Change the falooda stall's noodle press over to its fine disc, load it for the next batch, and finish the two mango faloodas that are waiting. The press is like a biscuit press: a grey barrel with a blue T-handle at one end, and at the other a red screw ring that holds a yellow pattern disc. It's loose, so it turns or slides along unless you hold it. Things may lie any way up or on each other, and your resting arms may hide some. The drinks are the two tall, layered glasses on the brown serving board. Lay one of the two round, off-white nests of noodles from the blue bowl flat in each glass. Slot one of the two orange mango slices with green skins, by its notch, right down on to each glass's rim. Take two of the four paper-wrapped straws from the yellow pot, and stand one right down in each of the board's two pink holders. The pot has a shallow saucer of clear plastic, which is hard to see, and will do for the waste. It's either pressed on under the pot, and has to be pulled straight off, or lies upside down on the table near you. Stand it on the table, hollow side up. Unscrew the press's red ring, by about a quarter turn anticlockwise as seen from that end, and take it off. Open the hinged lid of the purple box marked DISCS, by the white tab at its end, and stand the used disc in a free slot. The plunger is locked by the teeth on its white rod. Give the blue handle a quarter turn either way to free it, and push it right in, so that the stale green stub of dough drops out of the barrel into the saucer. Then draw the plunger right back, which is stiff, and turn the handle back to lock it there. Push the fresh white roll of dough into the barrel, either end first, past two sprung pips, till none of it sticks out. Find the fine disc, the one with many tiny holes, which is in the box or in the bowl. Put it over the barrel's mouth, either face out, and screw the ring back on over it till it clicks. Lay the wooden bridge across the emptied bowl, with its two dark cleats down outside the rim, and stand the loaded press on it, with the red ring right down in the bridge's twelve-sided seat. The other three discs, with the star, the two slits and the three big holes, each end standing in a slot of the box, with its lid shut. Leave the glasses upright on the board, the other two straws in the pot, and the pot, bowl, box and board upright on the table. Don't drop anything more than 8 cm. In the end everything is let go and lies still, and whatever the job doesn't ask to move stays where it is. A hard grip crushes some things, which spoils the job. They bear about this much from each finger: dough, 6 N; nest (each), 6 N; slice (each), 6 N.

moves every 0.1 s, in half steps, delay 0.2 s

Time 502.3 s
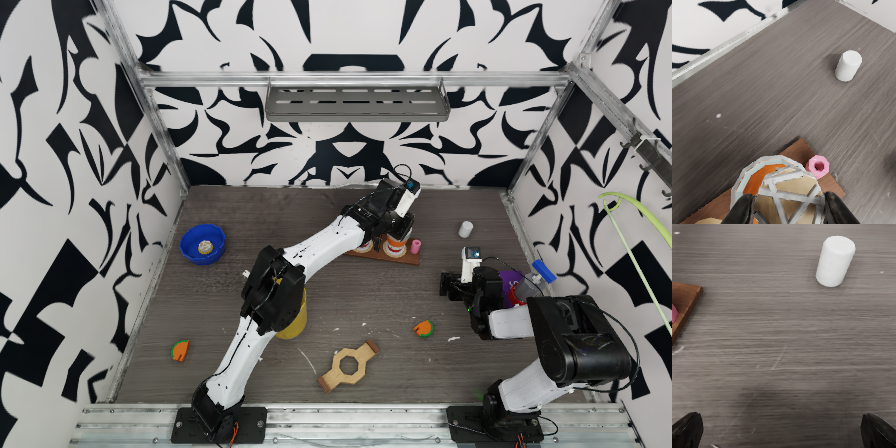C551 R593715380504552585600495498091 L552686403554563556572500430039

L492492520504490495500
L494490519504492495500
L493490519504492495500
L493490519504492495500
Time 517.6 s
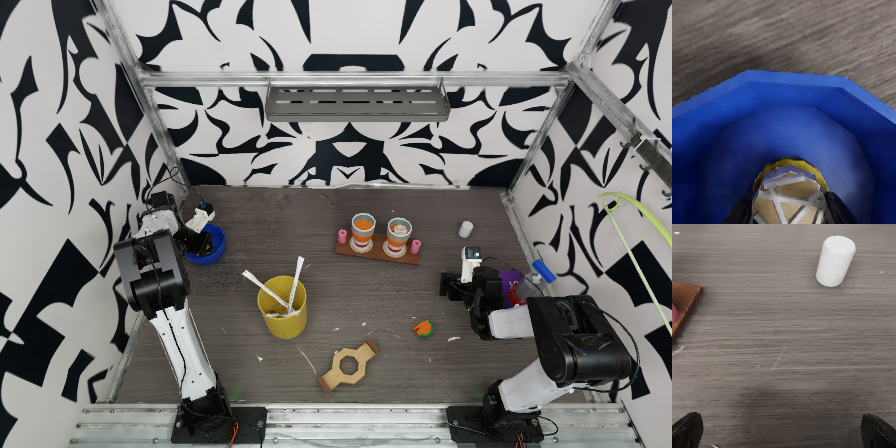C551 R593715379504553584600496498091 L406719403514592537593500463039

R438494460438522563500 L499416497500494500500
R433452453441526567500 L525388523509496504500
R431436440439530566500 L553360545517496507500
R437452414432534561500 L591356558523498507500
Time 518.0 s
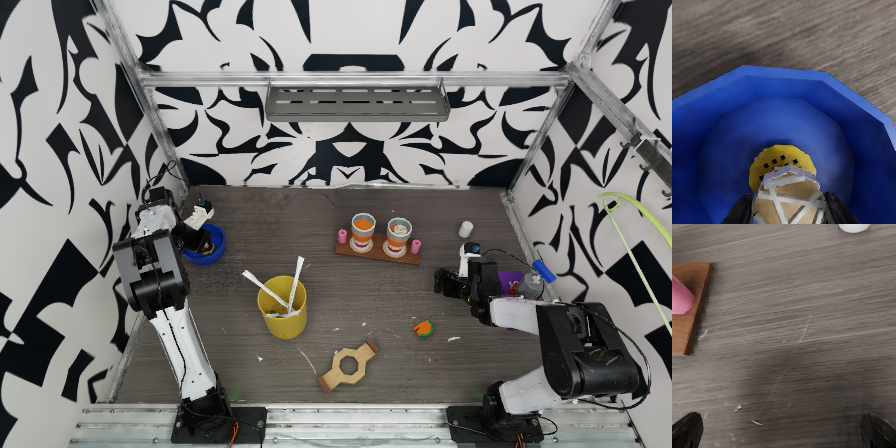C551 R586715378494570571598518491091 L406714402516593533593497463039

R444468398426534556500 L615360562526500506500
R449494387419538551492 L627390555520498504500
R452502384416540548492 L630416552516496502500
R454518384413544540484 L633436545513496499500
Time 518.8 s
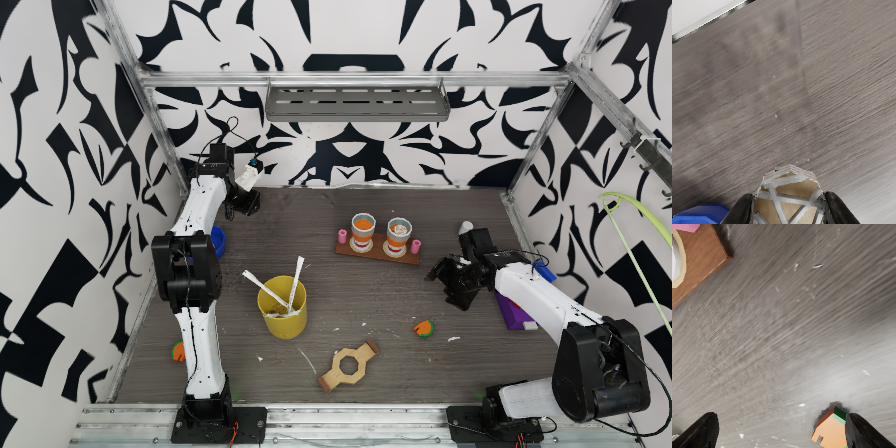C551 R570705359471592526569539439069 L447688418518587546589506454039

R473514412423540508495 L640470522512494492500
R481504430438530503500 L641468514513494490500
R485502442450524501500 L641464509513494490500
R491498458466514499500 L642464501513494488500
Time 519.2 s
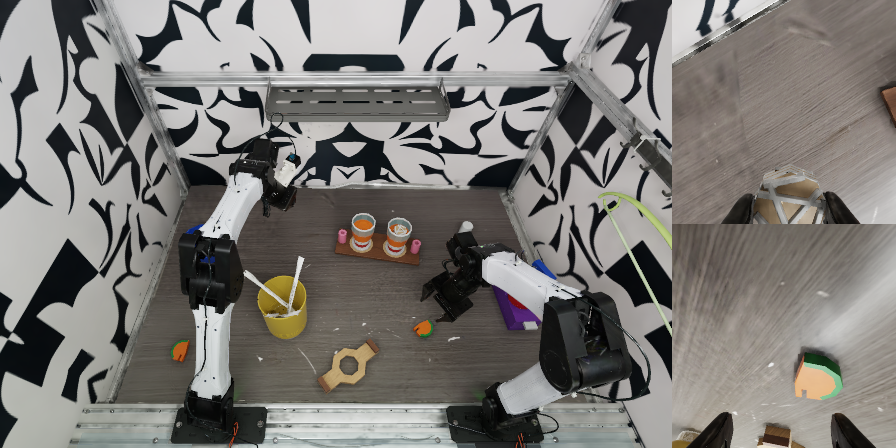C551 R566711348466594497553516417056 L473685420522585547586506450039

R496496468477510499500 L642464495514494486500
R497492475483504500500 L640466483512494486500
R500494478486504498500 L642460484515494484500
R500494478487502499500 L637470482513496484500
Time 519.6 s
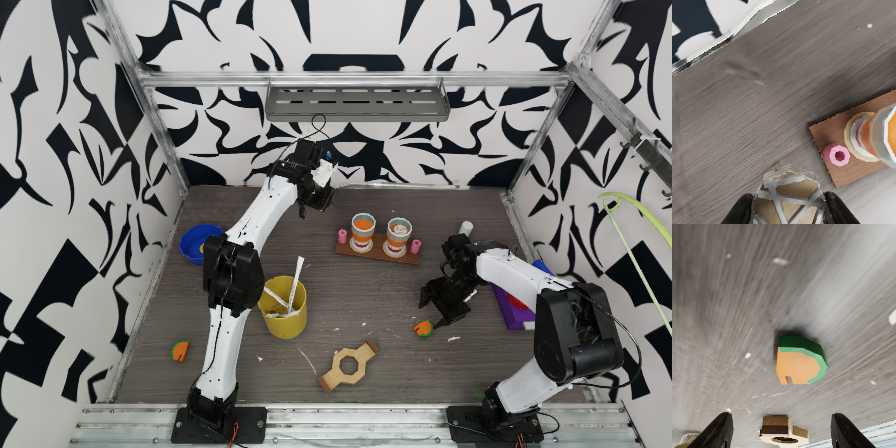C551 R564711344465593487547506412056 L498681416528583549584503446039

R500496478487502499500 L632482478512500486500
R501496481490500498500 L584520489505496493500
R501498487492500499500 L543552505499492497500
R501498492 L509556516497490501500
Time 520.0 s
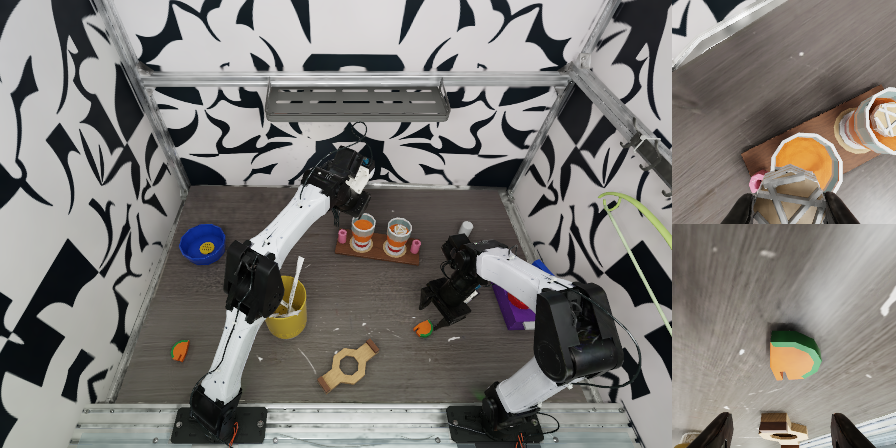C551 R564711343465592485546503411056 L522679409535580549581500442039

L488556523497488503500
L489534522499490502500
L491514522503490499500
L491502522505490498500
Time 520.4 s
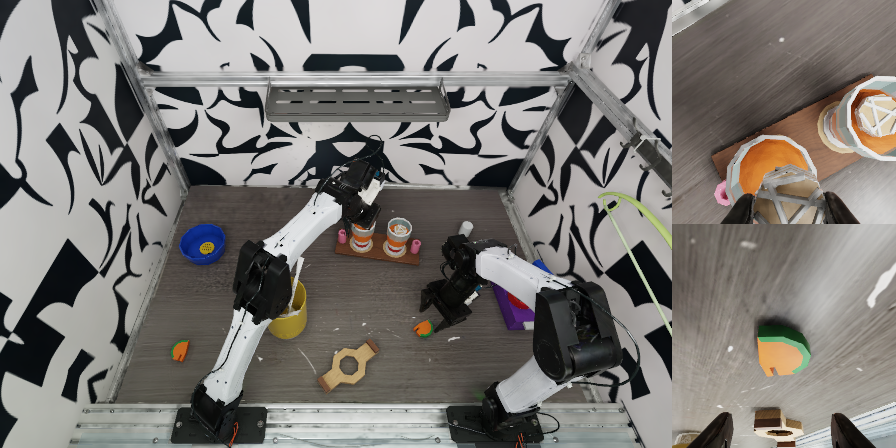C551 R564711342465592482546500411056 L526688407534583545581499441039

L491498522506490496500
L491498522506490496500
L491498522505490498500
L493498519505492498500
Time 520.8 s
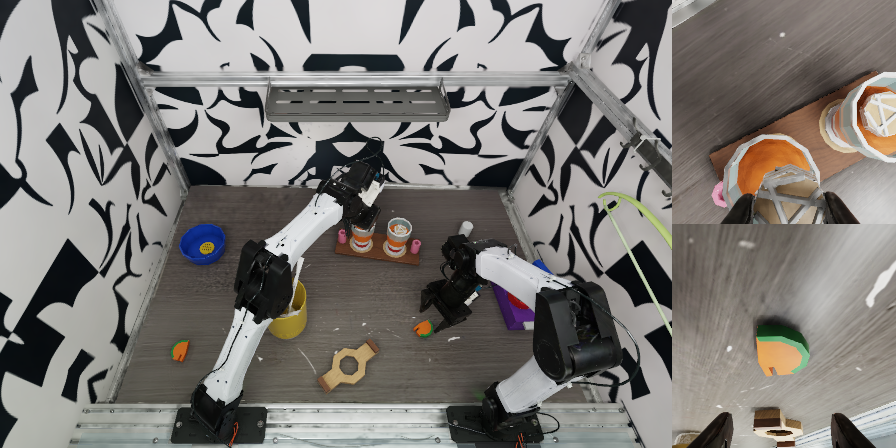C551 R564711341465592482546500411056 L526689407533583545581499441039

L496498511504494500500
L500500506
hold
hold
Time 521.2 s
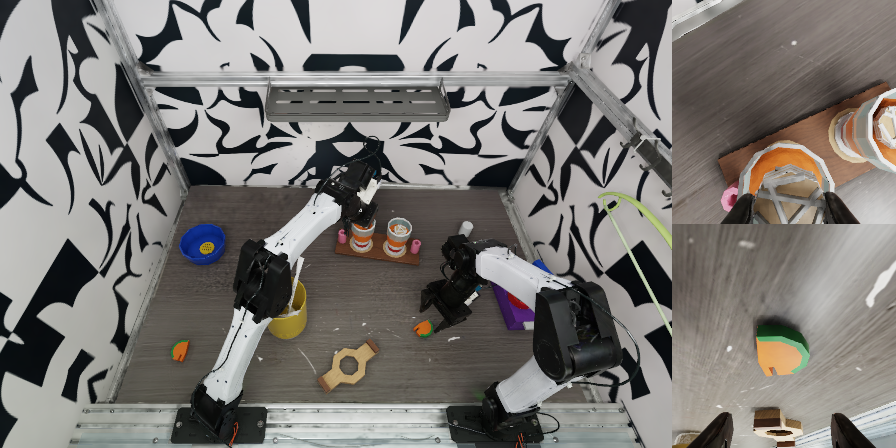C551 R564711341465592482546500411056 L525689410532581548583500445039

hold
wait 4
L501506498501502498500
L501514496503502497500
L501518496
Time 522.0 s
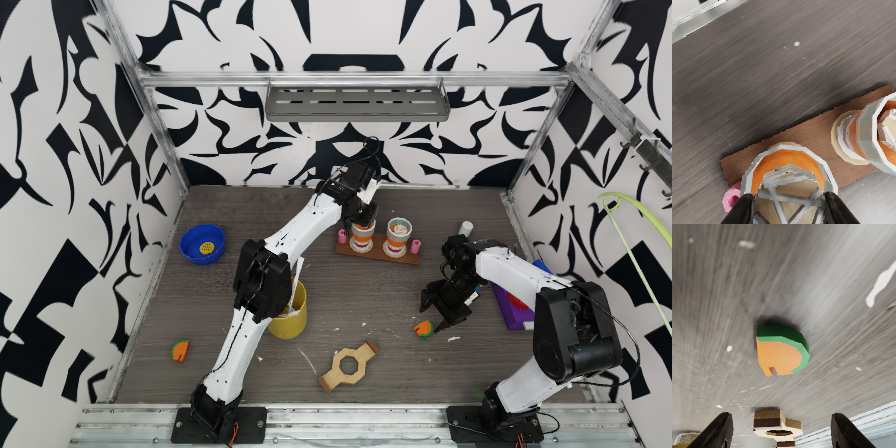C551 R564711341465592482546500411056 L525690410532581549584500445039

L503500499506502496500
L501488496504502495500
L499494493
L496494490
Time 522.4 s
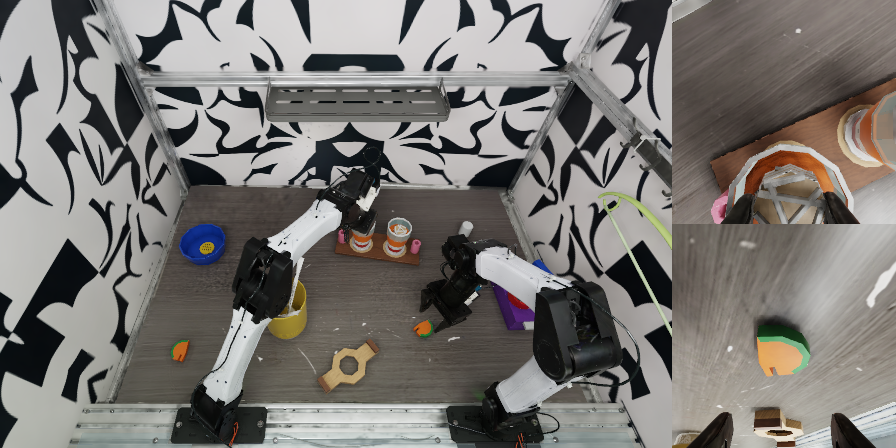C551 R564711342465592482546500411056 L525696410532581549584500445039

L494492487
L494492487
L494492487
L494492487
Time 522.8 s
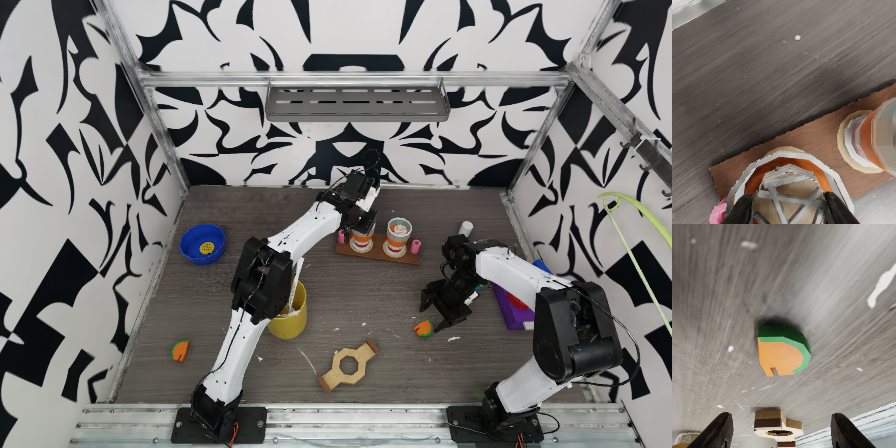C551 R564711342465592482546500411056 L526696411533580550584500445039

L494492487
L493492486
L494494489
L498494495
L501494498
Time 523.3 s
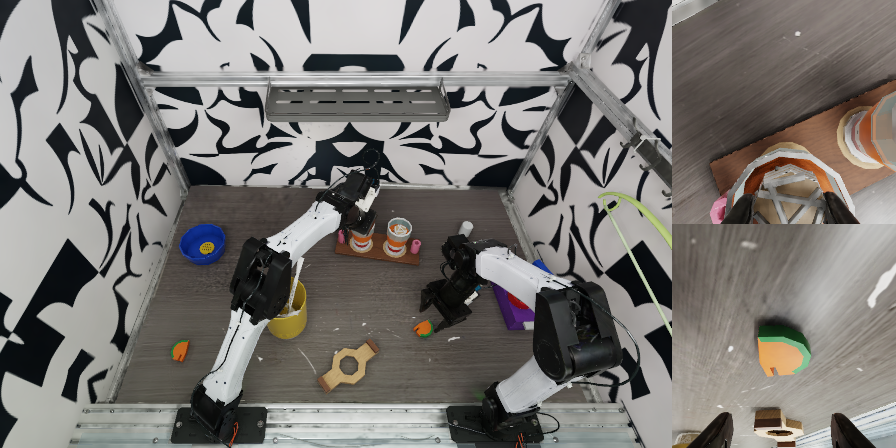C551 R564711342465592482546500411056 L525696410532581549584500445039

L502494501
L504494501
L503494503
L503494503
L503494503
L503494503
L503494503
L503494503
L501494503
L501494503
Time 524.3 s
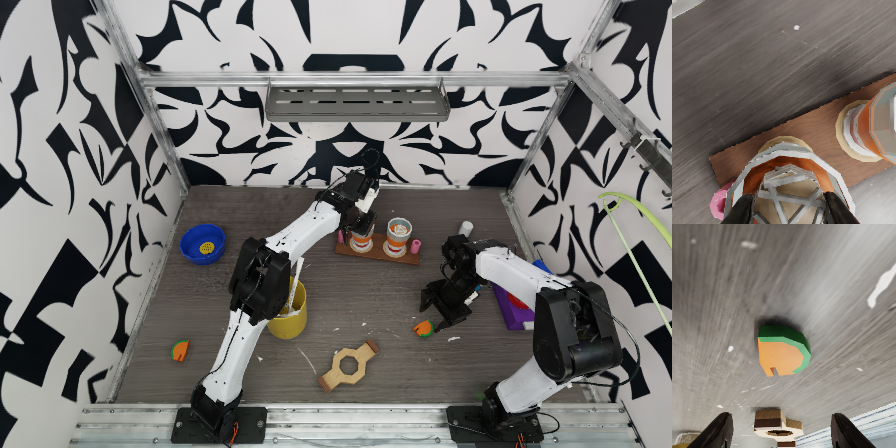C551 R564711342465592482546500411056 L524696409532582548583500445039

L500496504
L500496504
L500496504
hold
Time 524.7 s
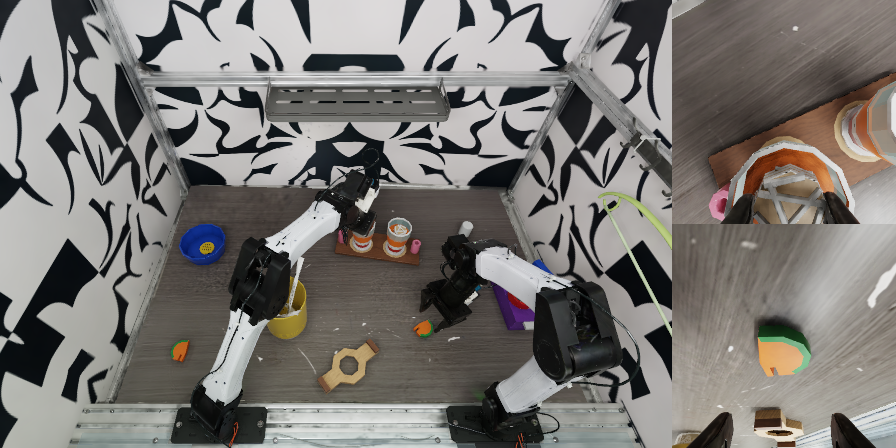C551 R564711342465592482546500411056 L525696409532581548583499445039

hold
hold
hold
R495520507504508501500 L499500504501498503505
R492538514507516503500 L499500504501498503505
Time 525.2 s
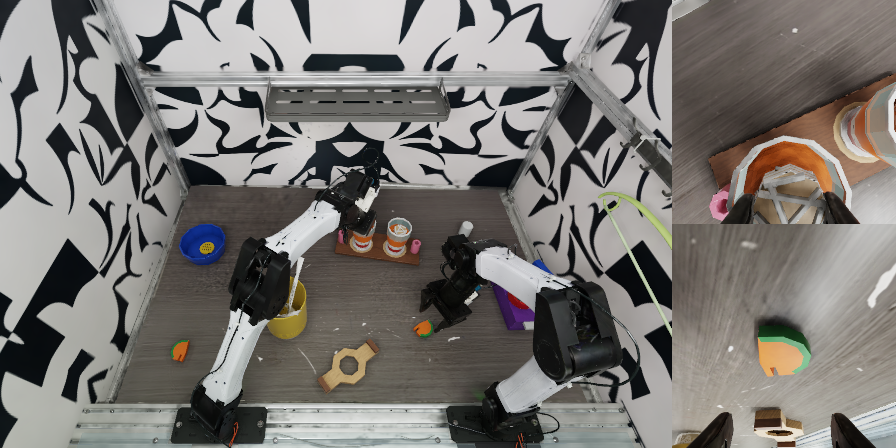C551 R564711342465592482546500411056 L525695409533581548583499445039

R495554507504516501500 L497504501499498504500
R497556503502512501500 L493514495495500507500
R497550501499508502500 L491498490496500505500
R499548493496504500500 L491482490
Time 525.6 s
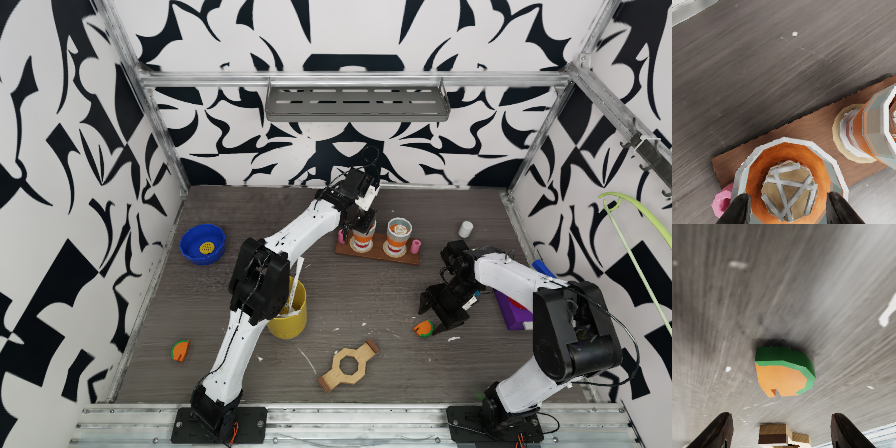C551 R564716342464592486541502409056 L525694409533581548583499445043

R499536493494502500500 L494470493501500503500
R498522495 L497458497504500500500
R497514497 L497470497
R499512493 L495478496
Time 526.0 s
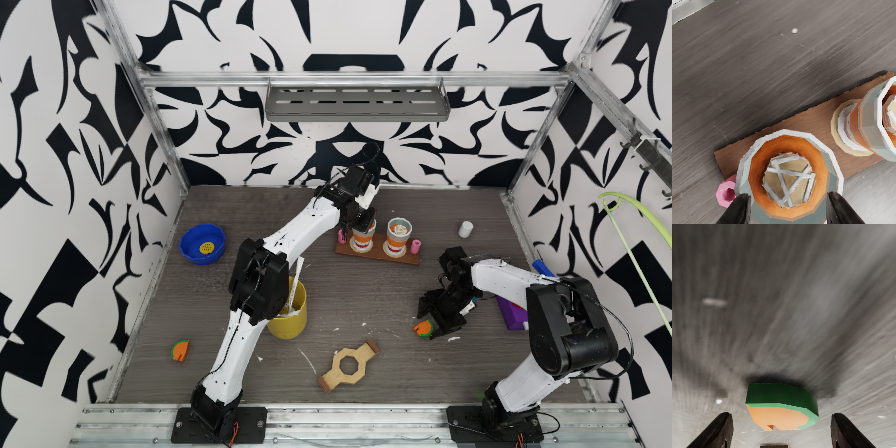C551 R564721342464592486540502408056 L524692408532582547583499445043

R499512491 L496480499
R499512491494502500500 L496480499
R499510491 L498480499
R499506493 L498478499
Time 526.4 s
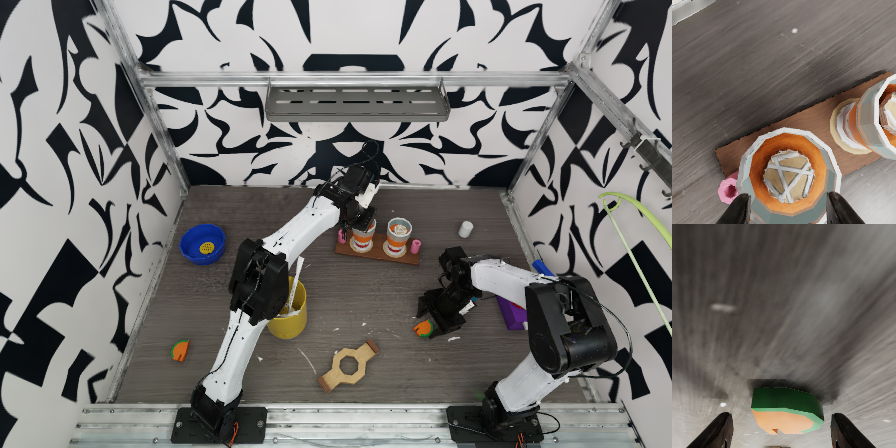C551 R564722342464592487539502408056 L524691408532583547583499445043

R500502496 L498482499
L498488499
hold
L500506500
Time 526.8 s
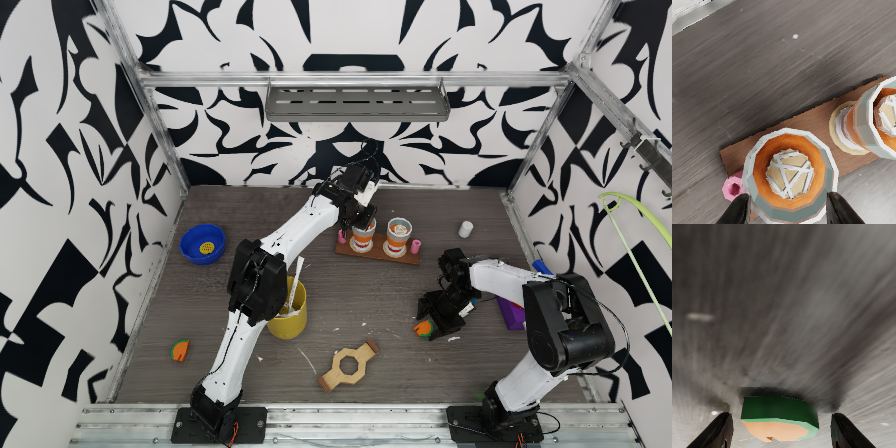C551 R564723341464592485539500408056 L524688408532581548584500445043

L502508501
L502508501
L502508501
L502508501
L502508501
L502508501
L500506500
L500508500
L502506501
L502506501
L500506500
L500506500
L500506500
L502506501
L500506500
R500500500500500500480 L500506500
R500500500500500500480 L502506501
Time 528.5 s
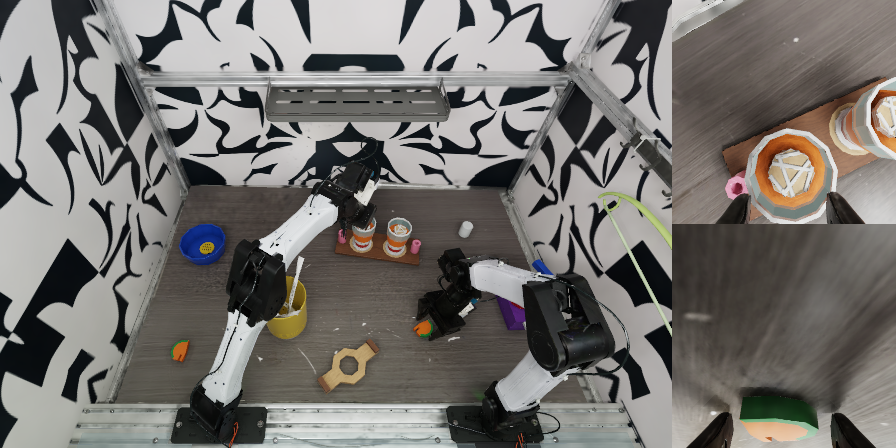C551 R564723341464592485539500408056 L523688408532581549583500445043

R500500500500500500490 L500506500
L500506500
L500506500
L500506500
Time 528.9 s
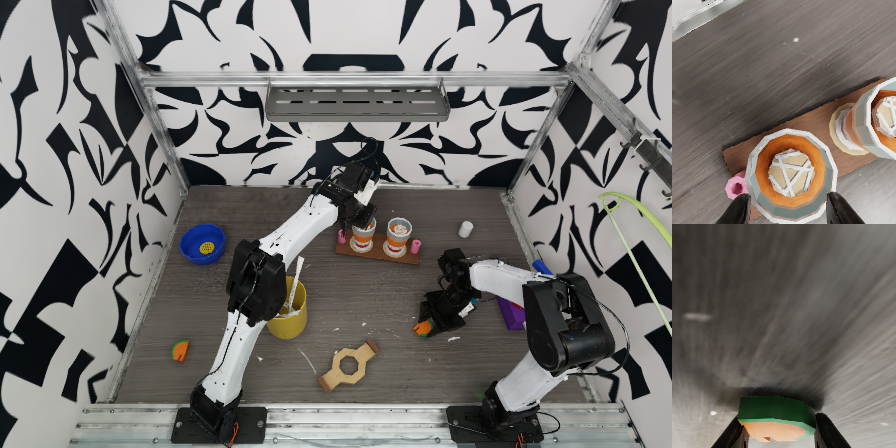C551 R564723341464592485539500408037 L523688408532581549583500445043

L500504500
L500504500
L500504500
L500504500
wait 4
R499480508506494500500 L499474497503500499500
R498462516514486502500 L496446494507500499500
R491436559543472505500 L454436503506496502500
R485414606576460509500 L410432514506488507500
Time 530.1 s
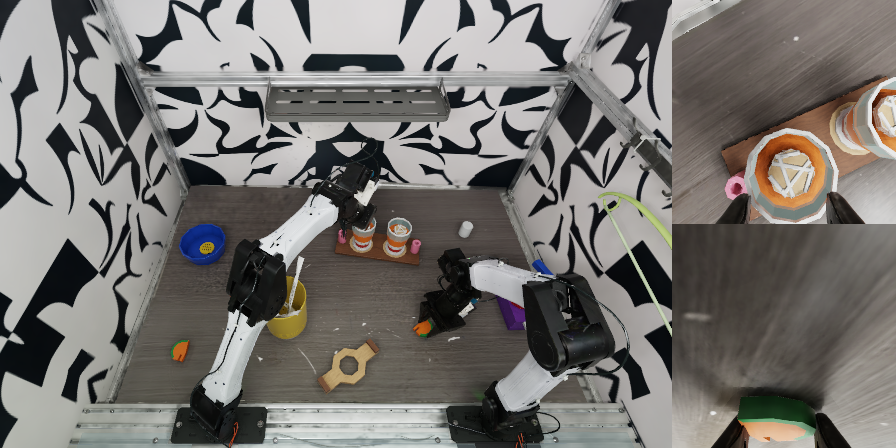C551 R564722341464592484539500408037 L523688408532581549583500445043

R482416635594452508500 L367454515499482513500
R484430647602448502500 L340466513496478516500
R486440647603448496500 L334484496491478518500
R488438648607448491500 L340500481487480521500
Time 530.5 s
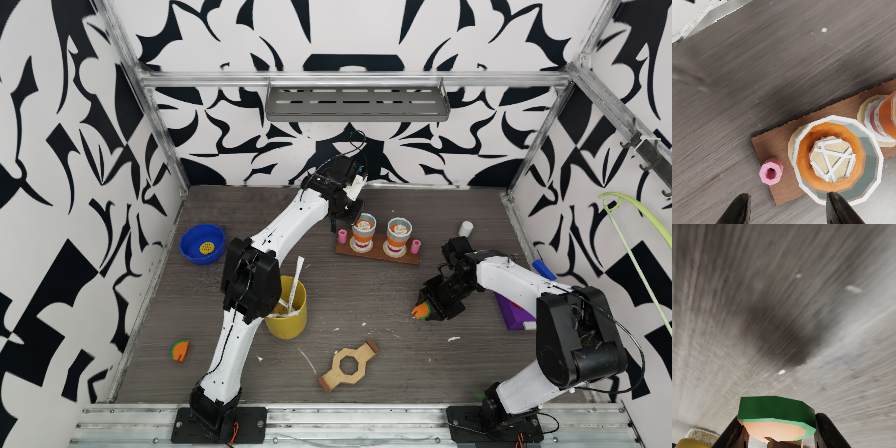C551 R562714352460592503553526420037 L511686411526583549586503449043

R488424648611450487500 L347510468483482521500
R488414642613452483500 L350512461481484520500
R490398638614456479500 L349508452481484520500
R491384634617458476500 L347504445480484518500
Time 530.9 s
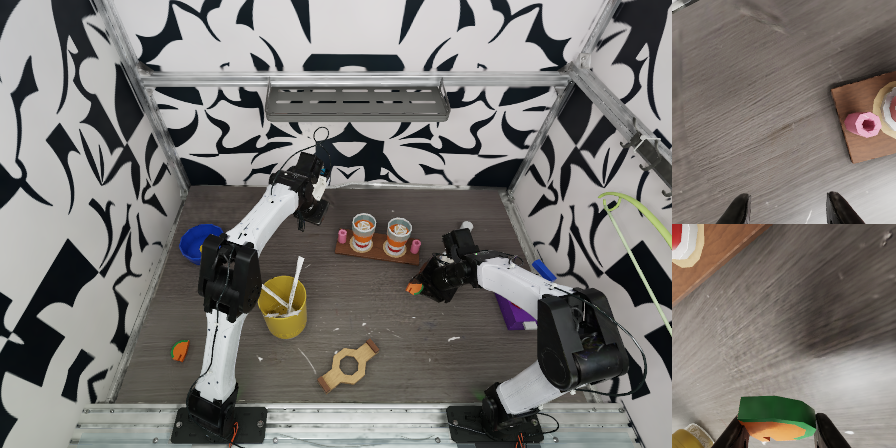C551 R559710368457585531571552452037 L486692410511590543591508460043

R495368625619464472500 L352502434480482518505
R496354617620468471500 L357502427478482517505
R499356603613474470500 L362504414476484516500
R502360591607480470500 L367506408475484514500
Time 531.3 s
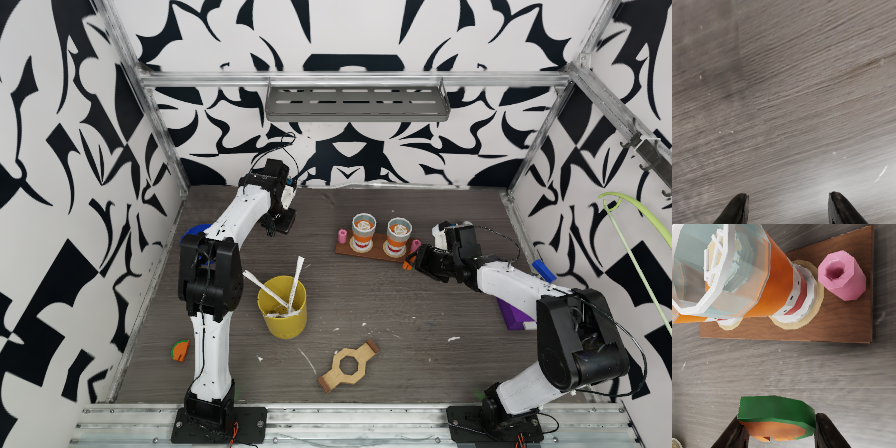C551 R558702383455570556582557494037 L462698404499595531594511468046

R506392571588486473500 L371504396471484512500
R508420555572492477500 L376504390471484512500
R509444542554496483500 L387502379468484509505
R508460533539498488500 L395504369467484506505
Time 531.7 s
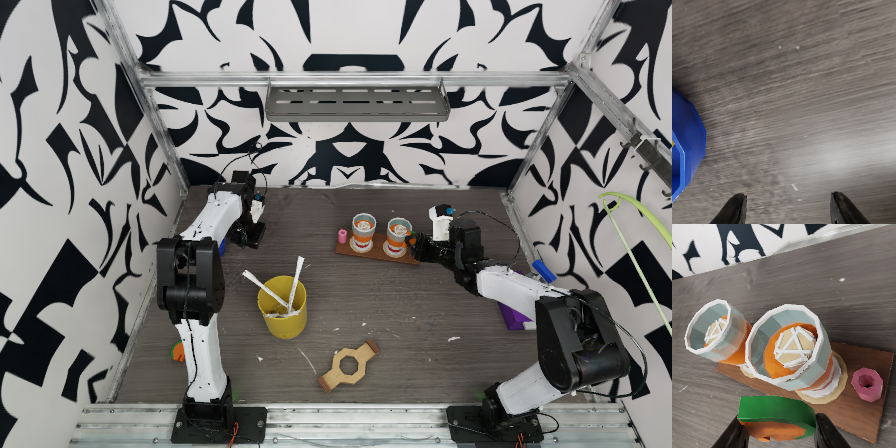C551 R557691392454550574587543525037 L440704392491598516596513476047

R508460529531500493500 L405500360466484504500
R507456525527502498500 L412500355464486503500
R508456523524504499500 L426498347463486500500
R509460521522504500500 L435498340462486498500
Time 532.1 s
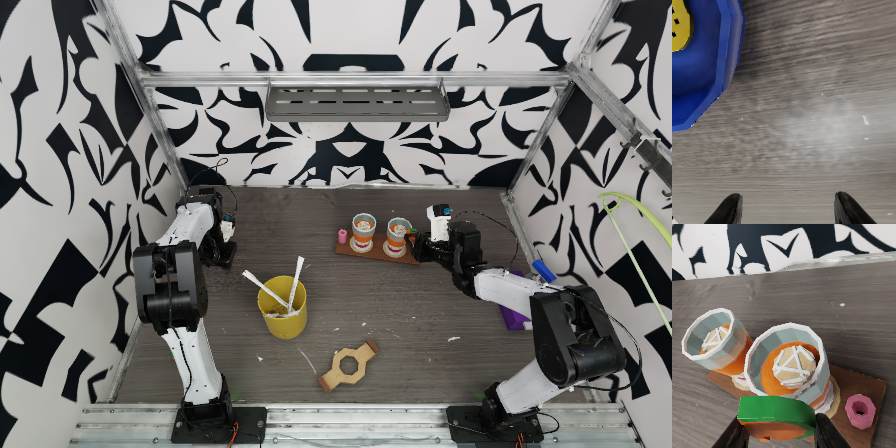C551 R557691394454544577588534532037 L422708374488599498598512485052

R510462519520504499500 L449496337463484496500
R508462518519504501500 L462492338464484494500
R509466516517504500500 L475488352467486491500
R506472513513502501500 L487486366470488490500
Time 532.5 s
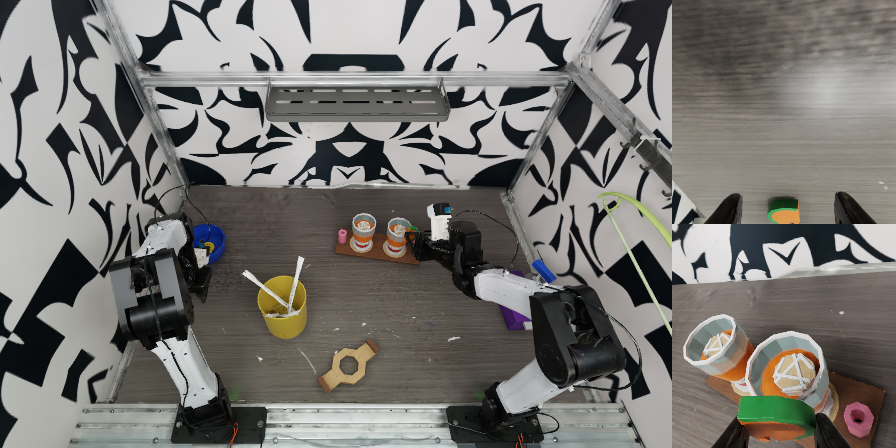C551 R557690395455542579588533533037 L411712352491597479599508494052

R503480508508502501500 L498486383473490491500
R500488504 L505486392476490490500
R499492502 L508482421483494493500
R498496499 L508480447489498496500
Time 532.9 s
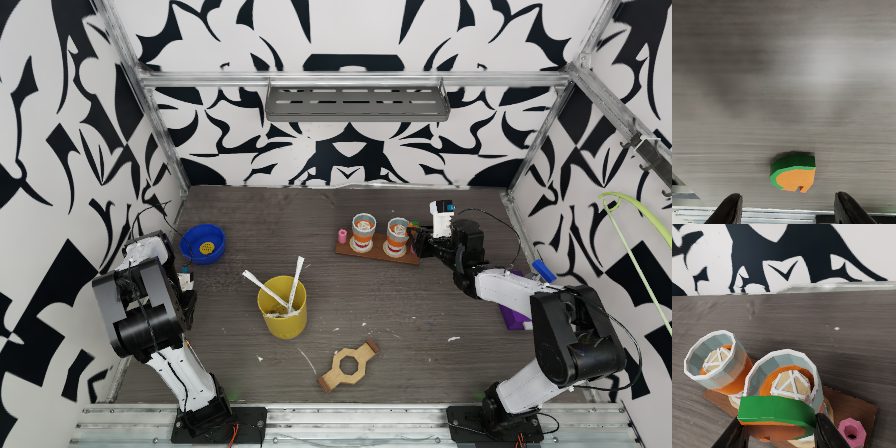C551 R558687397456537582589531534037 L407713334498594467600503501052

L511478468492500499500
L512478470493500497500
L512478470493500497500
L513478473493500497500
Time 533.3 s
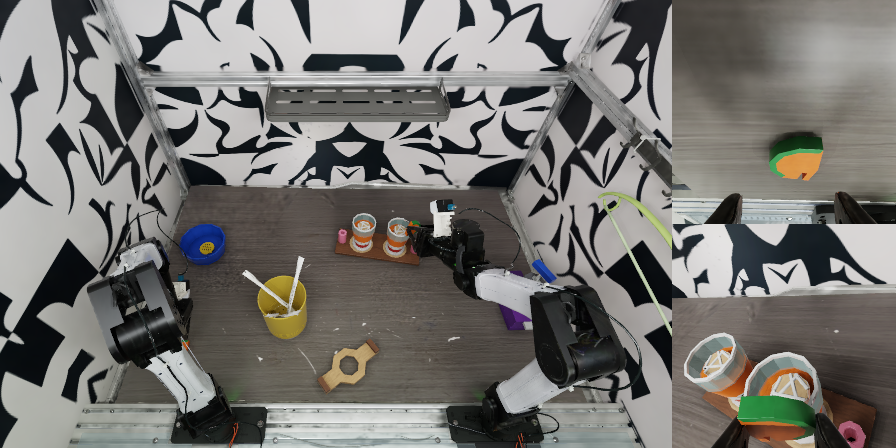C551 R558686397456537582589531534037 L406714330500593464600502503052

L510482474492500499500
L508488480493498497500
L505496487494498498500
L502498494
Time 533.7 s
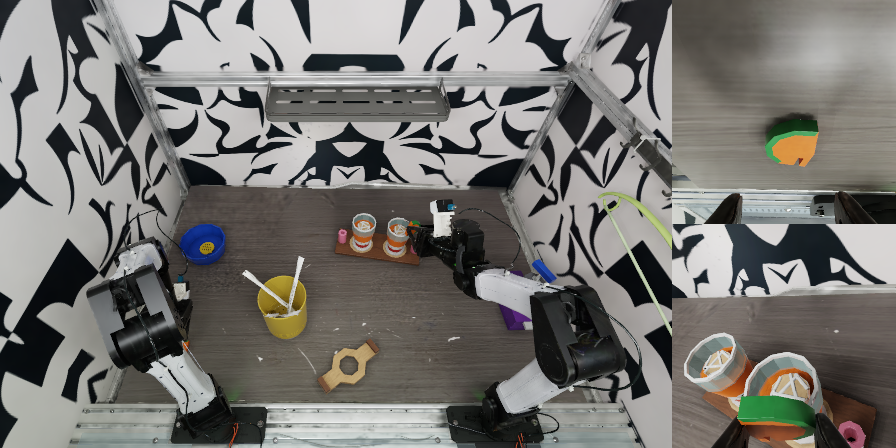C551 R558686397456537582589531534037 L407711327500593463600501503052

hold
hold
hold
hold
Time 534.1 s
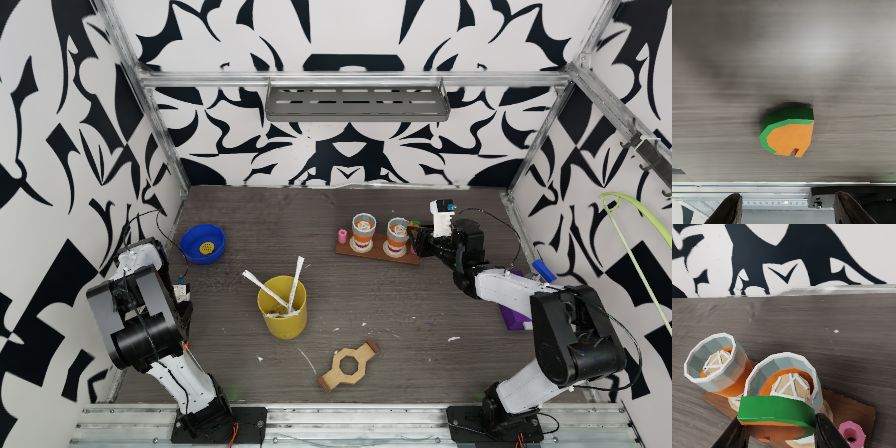C551 R558686397456537582589531534037 L408711326501592461600500503052

R504498517500498500500
R506500533501496498500
R511502552
R520512564
R517520554496498499500
R511520541
R503516525
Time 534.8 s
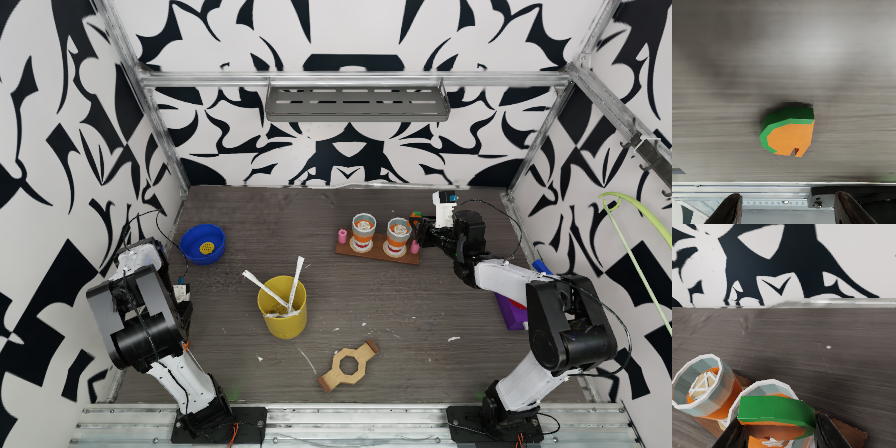C551 R561685405457535583589531533037 L408711326501592461600500503052

R498514514499494497500
R499516508
R500516506
R500516506
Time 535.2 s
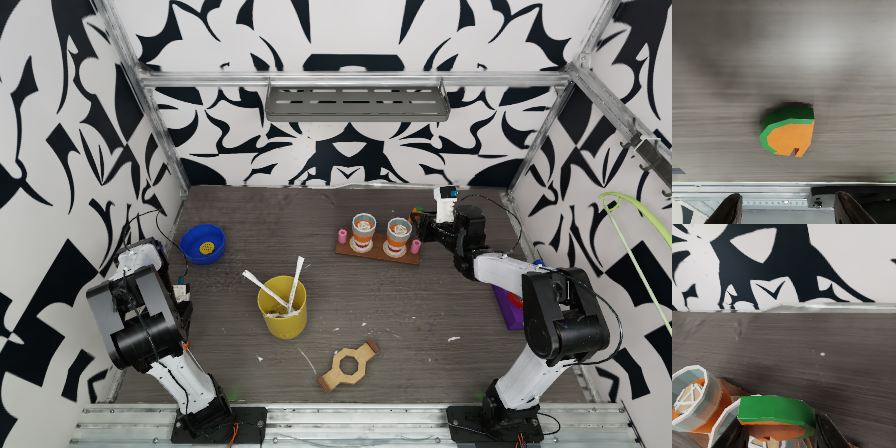C551 R562685408457535583589531533037 L408711326501592461600500503052

R500516506
R500512506
R500504504
hold
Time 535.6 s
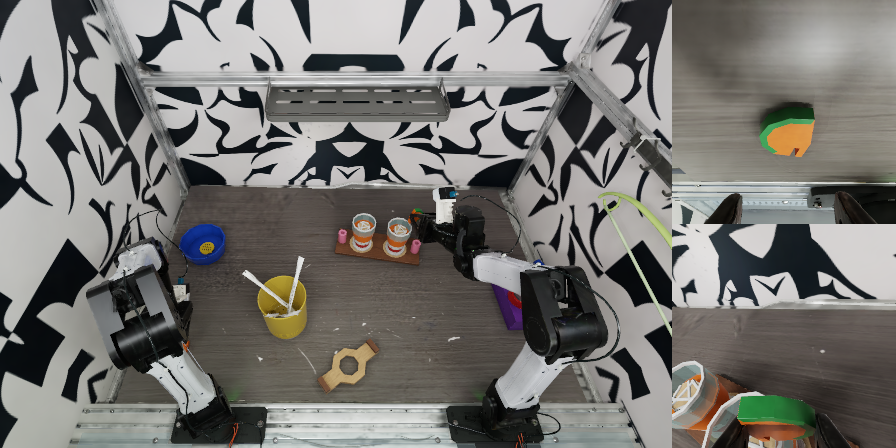C551 R562687408456536582589530534037 L408711326501592461600500503052

hold
hold
hold
hold
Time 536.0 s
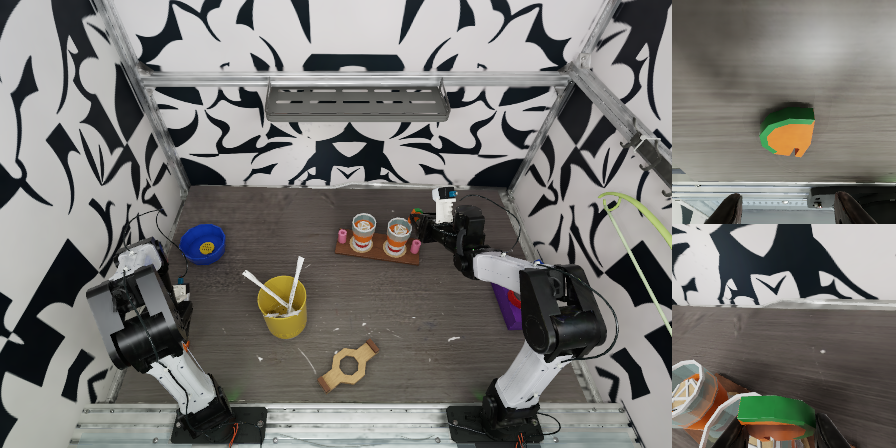C551 R562687409456536582589530535037 L408711326501592461600500503052

R499504502
R499510504502502501500
R499518502
R500524500500502500500
R501518496
R500516494
R500514494
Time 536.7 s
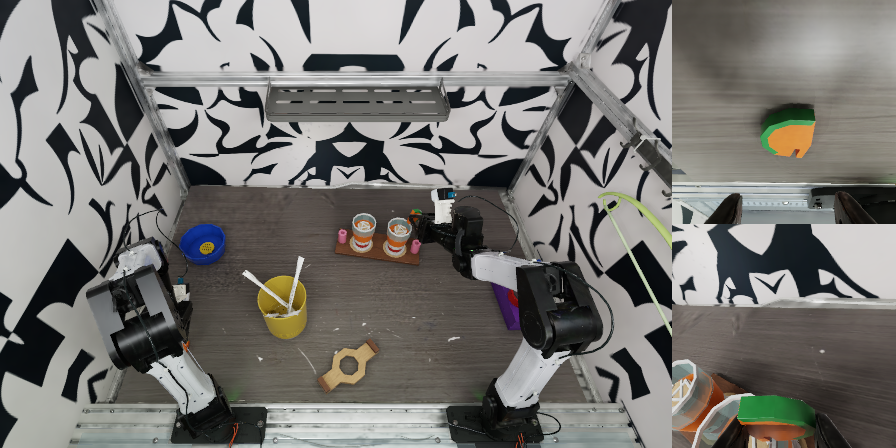C551 R561689410456536582589530535037 L408711326501592461600501503052

R501514492
R501514492
R501516492
R500512494
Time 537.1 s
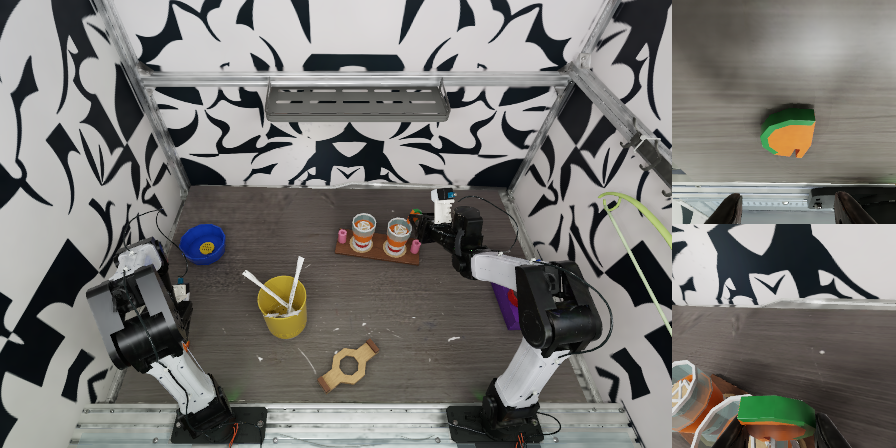C551 R561689410456536582589530535037 L408711326501592461600501503052

R500506496
hold
hold
hold
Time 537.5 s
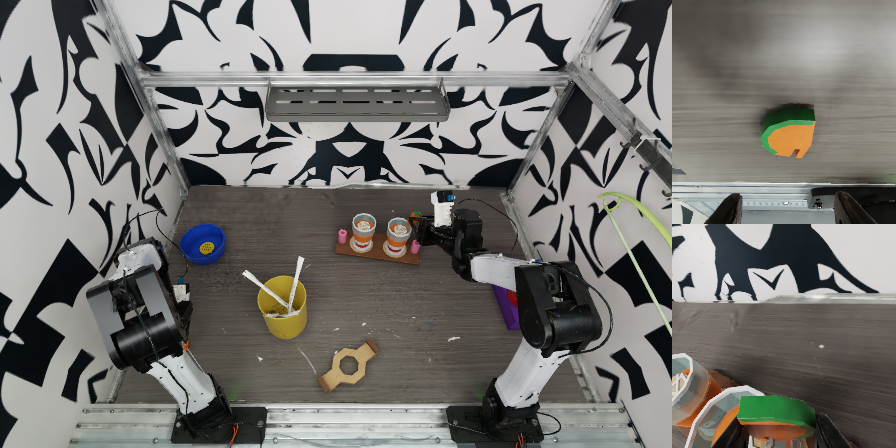C551 R562690409456536582589530535037 L408711326501592461600501503052

hold
R500506500
R502514501
R502514501499500502509
R502512501499500502509
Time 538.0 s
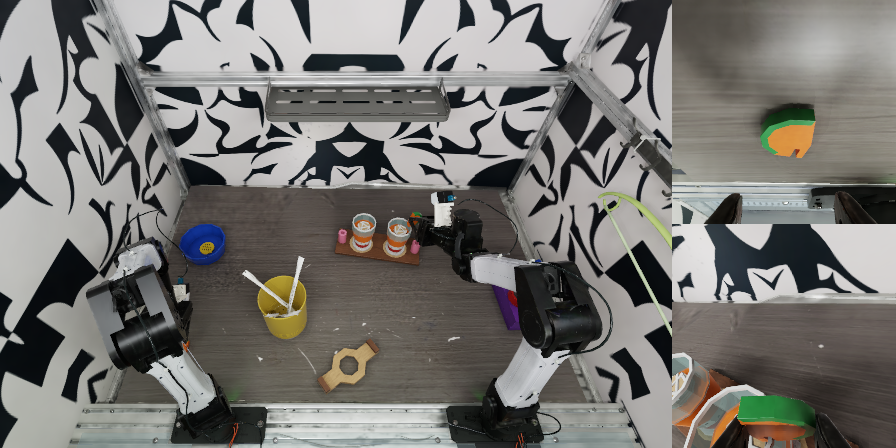C551 R562691409456536582589530535037 L408711326501592461600501503052

R500506500499500502506
hold
R498502499
R498504499
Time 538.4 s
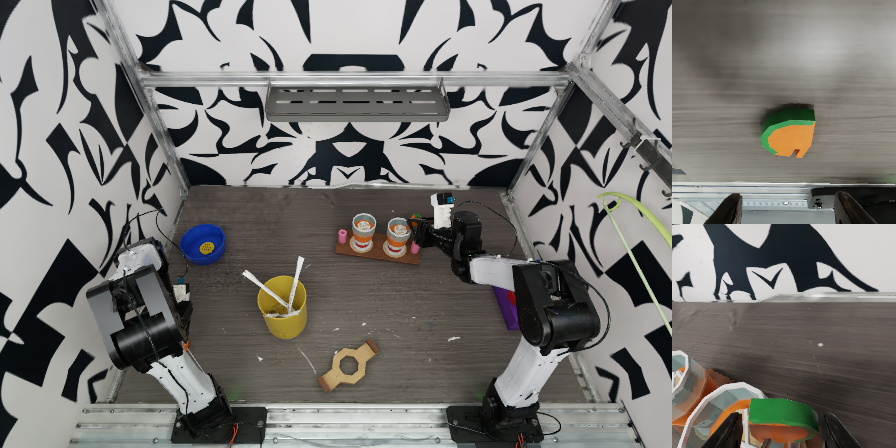C551 R562692409456536582589530535045 L408711326501592461600501503052

R496506499
R497508497496498500500
R502504484
R509498471494498498500
R518490451492496499500
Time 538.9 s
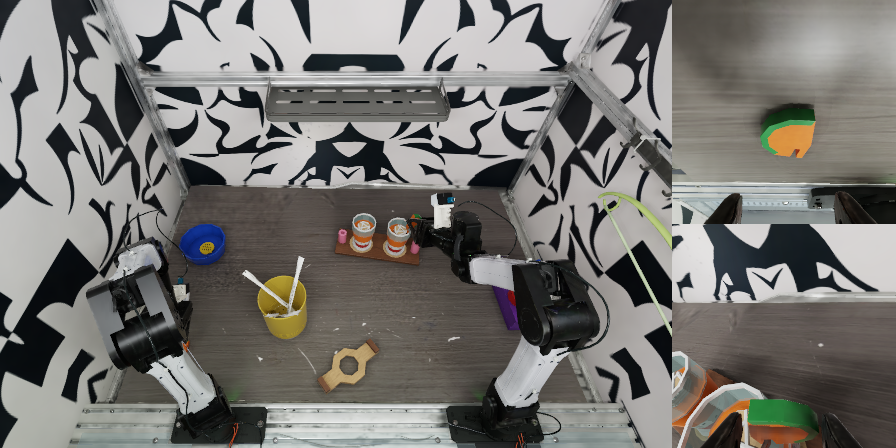C551 R562692409456536582589530534045 L408711326501592461600501503052

R525470437494496500500
R491458406493482501500
R449466376491470501500
R401472376487454501500
